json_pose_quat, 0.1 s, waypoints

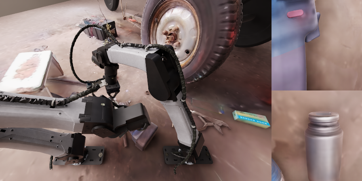R 283 124 97, -3 13 -99, 93 37 2, 56. L 120 15 111, 53 -23 -81, 47 -72 51, 68. Camera -104 1 551, 67 -2 -75, -1 -100 2
{"right": {"position": [0.283, 0.124, 0.097], "rotation": [0.049, -0.558, -0.827, -0.043], "gripper": 0.056}, "left": {"position": [0.120, 0.015, 0.111], "rotation": [0.207, 0.899, 0.314, 0.225], "gripper": 0.068}}

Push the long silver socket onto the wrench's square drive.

{"right": {"position": [0.291, 0.123, 0.084], "rotation": [0.118, -0.562, -0.816, -0.068]}, "left": {"rotation": [0.206, 0.900, 0.312, 0.226]}}
